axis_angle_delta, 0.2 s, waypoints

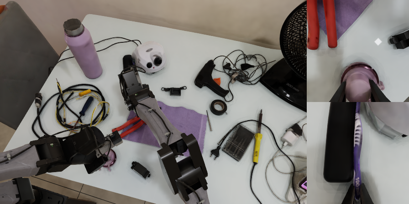R 491 102 16, 58 22 -78, 43 -90 6, 9. L 201 124 40, 30 -27 -91, -68 -73 0, 37. Camera 83 -87 772, 45 13 -89, 28 -96 0

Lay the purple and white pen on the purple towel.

right position: -0.3 -0.2 0.6; rotation: 0.93 0.13 0.34 0.1; gripper: 0.0
left position: -0.1 -0.1 0.9; rotation: -0.95 -0.22 -0.21 0.5; gripper: 0.0
